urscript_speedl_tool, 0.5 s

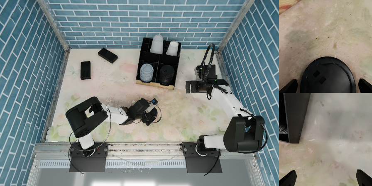R 334 814 475, -3 87 48, 100 0 5, 94. L 77 915 359, 58 72 39, 56 0 -83, 94. Camera 936, 1 88 47, 100 -1 0

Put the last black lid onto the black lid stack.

speedl(in_tool([0.000, 0.000, 0.000, 0.00, 0.00, 0.00]), a=5) # right
rq_move(0) # right
speedl(in_tool([0.000, 0.000, -0.001, 0.00, 0.00, 0.00]), a=5) # left
rq_move(15) # left
